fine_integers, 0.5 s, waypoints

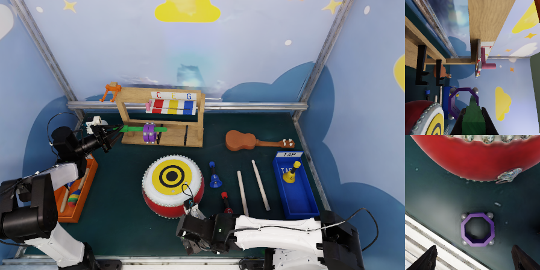R 105 -53 93, 33 26 -91, 53 -85 -5, 87. L 428 236 251, 60 -80 0, 0 0 100, 18. Camera -130 -60 893, 64 -1 -77, 0 -100 1
10545,-5294,9268,-28055,-7793,-5960,8684,42751,23553,25069,15104,5037,5113,1775

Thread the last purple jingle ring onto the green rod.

9603,-6409,7005,-28686,-8690,-5115,8582,42750,23552,25056,15104,5040,5110,0
